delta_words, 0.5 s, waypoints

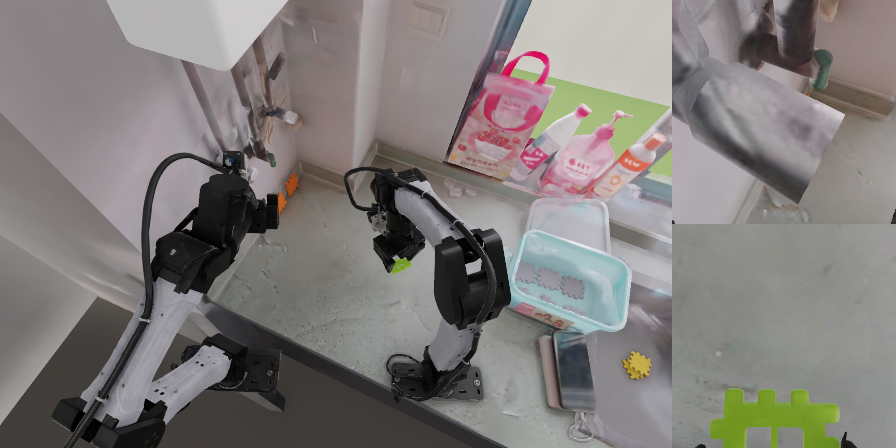R 146 839 382, 10 97 -21, 87 2 50, 54. L -174 625 424, 3 55 84, 100 0 -4, 92. Camera 928, 0 86 50, 100 0 0

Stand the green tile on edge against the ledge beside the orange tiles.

R left 31 down 47 away 6 tipaway 2 cw 1 tipright 1 close 11 L right 0 tipaway 0
